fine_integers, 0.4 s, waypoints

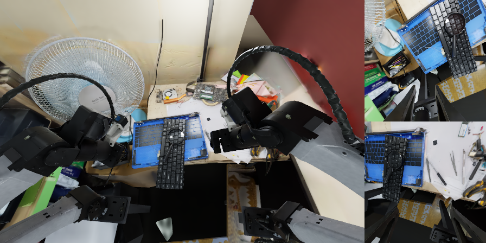R 219 -128 163, 25 21 -95, 27 -95 -14, 93. L 174 227 142, 32 -14 -94, -37 -93 1, 37. Camera 17 -15 623, 51 7 -86, 7 -100 -4
21902,-12804,16262,-29110,-3789,-4114,9296,17353,22734,14191,29678,-5691,5221,3723

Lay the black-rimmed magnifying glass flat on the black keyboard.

21906,-12844,16224,-29130,-3784,-4128,9300,17272,22592,14410,29511,-5745,5238,3836
